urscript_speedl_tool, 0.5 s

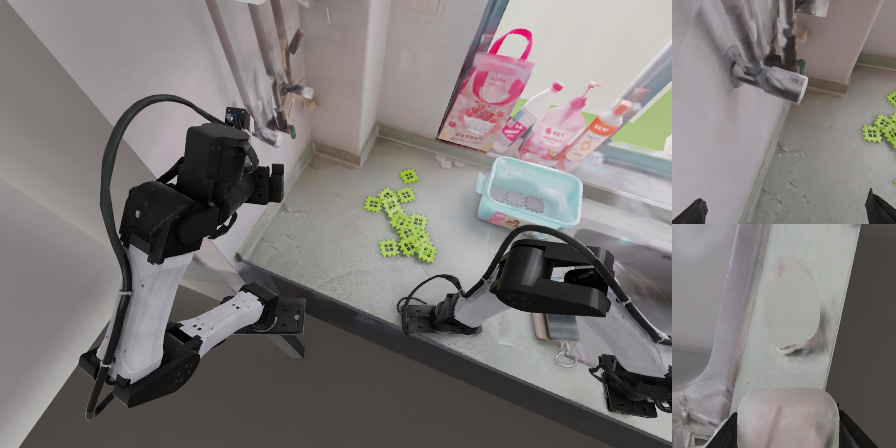R 585 749 13, 41 91 -8, -20 0 -98, 55. L -160 452 368, 6 59 80, 99 4 -11, 92. Camera 828, -1 87 49, 100 1 0

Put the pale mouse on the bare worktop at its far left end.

speedl(in_tool([-0.068, -0.204, -0.082, 0.23, 0.00, -0.50]), a=5) # right
rq_move(213) # right
speedl(in_tool([0.000, 0.000, 0.000, 0.00, 0.00, 0.00]), a=5) # left
rq_move(0) # left
